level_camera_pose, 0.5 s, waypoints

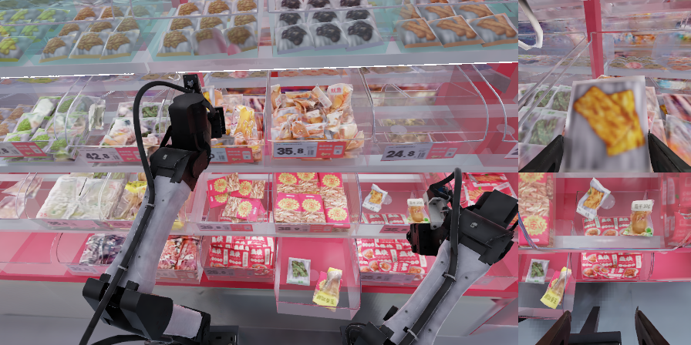R 355 588 394, 4 77 63, 100 0 -6, 56. L -170 358 628, -14 11 98, 99 4 14, 74. Camera 750, -4 67 74, 100 6 0
R589647349504577563600500494056 L457589407486511598599504514074

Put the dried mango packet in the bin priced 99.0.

R589647349504577563600500494055 L459590406486511598599503514087
